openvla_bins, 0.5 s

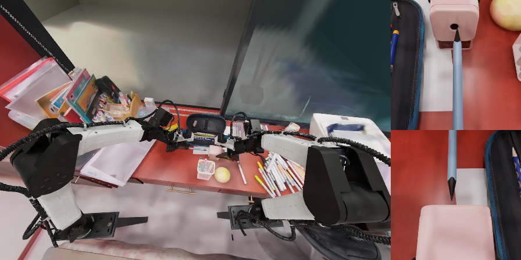R 112 104 623, -77 26 58, 12 -83 54, 49. L -42 83 621, 74 45 50, -12 82 -56, 6. Camera 637, 4 -55 -83

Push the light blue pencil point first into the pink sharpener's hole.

128 128 128 128 128 128 103 128 129 129 128 128 128 0
